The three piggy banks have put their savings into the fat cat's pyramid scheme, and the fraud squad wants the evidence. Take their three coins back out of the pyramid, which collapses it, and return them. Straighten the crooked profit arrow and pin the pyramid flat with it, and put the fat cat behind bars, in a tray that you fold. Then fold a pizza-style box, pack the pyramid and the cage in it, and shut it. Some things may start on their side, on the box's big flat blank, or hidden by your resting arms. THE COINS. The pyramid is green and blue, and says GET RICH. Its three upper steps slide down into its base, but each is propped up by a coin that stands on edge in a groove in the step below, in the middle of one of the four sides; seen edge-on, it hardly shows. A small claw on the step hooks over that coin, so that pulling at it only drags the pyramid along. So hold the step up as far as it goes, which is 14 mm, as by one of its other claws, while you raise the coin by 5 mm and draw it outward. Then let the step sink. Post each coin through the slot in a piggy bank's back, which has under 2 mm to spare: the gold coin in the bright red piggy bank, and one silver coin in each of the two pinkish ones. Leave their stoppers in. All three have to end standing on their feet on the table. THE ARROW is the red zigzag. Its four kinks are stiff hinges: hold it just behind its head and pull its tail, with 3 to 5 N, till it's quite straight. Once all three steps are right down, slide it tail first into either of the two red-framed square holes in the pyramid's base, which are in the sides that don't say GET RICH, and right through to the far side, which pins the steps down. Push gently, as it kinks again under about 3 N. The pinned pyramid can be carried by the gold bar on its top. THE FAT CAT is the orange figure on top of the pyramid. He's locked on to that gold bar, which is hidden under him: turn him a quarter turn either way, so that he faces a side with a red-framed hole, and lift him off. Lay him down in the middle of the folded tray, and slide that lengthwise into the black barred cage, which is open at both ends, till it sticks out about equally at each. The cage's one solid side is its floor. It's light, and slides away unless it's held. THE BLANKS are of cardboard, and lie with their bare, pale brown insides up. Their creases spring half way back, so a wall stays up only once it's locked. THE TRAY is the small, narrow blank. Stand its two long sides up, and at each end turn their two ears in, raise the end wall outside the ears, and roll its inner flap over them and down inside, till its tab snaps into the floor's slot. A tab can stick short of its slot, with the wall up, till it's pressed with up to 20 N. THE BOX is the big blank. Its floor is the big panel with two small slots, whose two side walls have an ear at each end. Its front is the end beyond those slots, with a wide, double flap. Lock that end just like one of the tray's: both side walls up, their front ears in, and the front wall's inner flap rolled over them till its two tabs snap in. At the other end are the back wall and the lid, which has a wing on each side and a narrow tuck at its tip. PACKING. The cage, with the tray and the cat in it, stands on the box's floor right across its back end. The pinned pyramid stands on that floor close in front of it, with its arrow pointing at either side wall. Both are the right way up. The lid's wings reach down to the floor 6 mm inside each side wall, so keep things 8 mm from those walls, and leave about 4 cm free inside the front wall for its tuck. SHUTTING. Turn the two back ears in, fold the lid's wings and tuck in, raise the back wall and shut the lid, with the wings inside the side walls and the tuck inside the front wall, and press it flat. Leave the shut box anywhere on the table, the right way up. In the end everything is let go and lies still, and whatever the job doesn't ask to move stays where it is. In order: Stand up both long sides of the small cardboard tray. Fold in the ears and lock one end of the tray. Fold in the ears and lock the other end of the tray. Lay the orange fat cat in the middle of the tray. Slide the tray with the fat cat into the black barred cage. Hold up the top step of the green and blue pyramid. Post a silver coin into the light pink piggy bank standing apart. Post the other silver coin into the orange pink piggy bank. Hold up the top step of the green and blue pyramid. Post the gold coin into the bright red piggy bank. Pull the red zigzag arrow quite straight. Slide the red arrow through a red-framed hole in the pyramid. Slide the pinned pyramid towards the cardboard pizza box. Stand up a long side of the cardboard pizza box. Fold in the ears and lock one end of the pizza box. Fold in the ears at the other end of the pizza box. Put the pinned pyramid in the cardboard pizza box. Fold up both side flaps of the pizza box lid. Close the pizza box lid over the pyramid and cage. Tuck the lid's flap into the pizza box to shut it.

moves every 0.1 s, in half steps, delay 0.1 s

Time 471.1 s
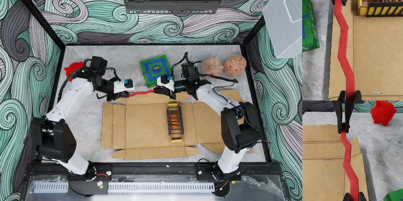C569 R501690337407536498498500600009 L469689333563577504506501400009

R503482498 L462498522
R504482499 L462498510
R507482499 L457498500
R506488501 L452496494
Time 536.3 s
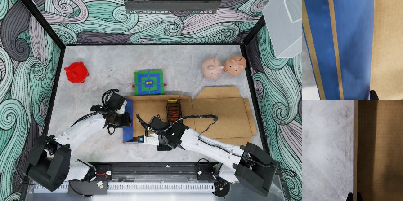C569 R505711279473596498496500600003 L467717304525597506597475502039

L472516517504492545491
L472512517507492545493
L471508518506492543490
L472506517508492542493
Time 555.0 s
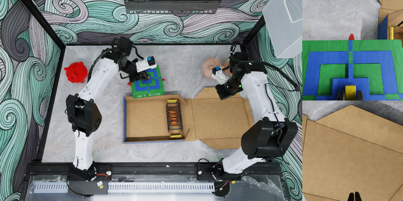C569 R585691330499600502593500538000 L492689351560580506524490404012

R519502505496492501500 L521380466535428480490
R509506505496494501500 L518386478537422479490
R505510506 L511390484537418479490
R503512508 L507388487537416479490
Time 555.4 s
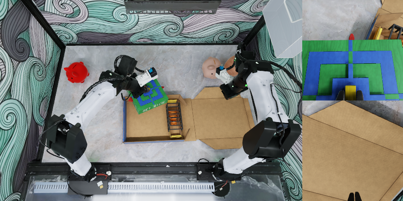C569 R587689329499600501591500541000 L493688336551582525553493416012

R503512508 L506388485537414479490
R503512508 L502390483535412480490
R503512508 L493396478535410483490
R503512508 L483404472532408485490
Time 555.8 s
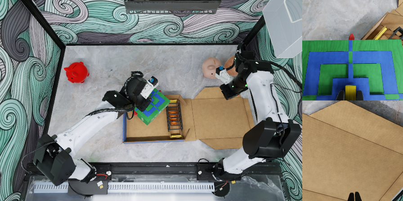C569 R587689329499600501591500541000 L495686324534583543579500438012

R503512508 L482410474532406485490
R503510508 L480414475530404487490
R504506505 L476424478531408488490
L474428482531410488490
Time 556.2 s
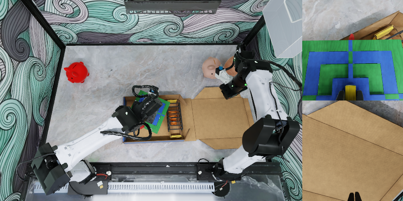C569 R588691330499600500591501541000 L495686313516584553593504465012

L474452500533424490490
L471480508532438493490
L476500524531456491490
L487510535533470487490
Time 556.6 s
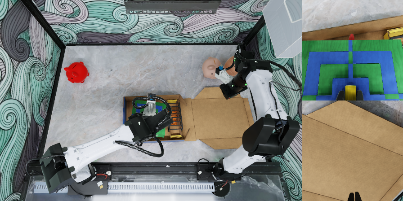C569 R588691330499600500591501541000 L494688306499582557600506493012

L495518539531480488490
L504516540533486487490
L511508540533488487490
L512500539534490489490
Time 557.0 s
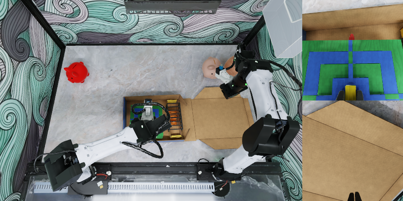C569 R588691330499600500591501541000 L492700306495583556600506500012

L514498537533490490490
L512506531531492491490
L508504529528492493490
L504510525523494497490
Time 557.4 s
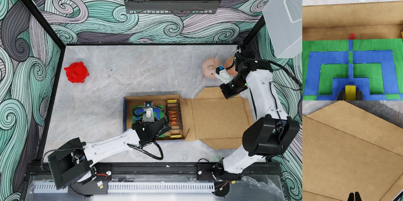C569 R588691330499600500591501541000 L494707307497579561600501502012

L500504523520494500490
L499504518516496501490
L497500515513496500490
L495496514510496500490
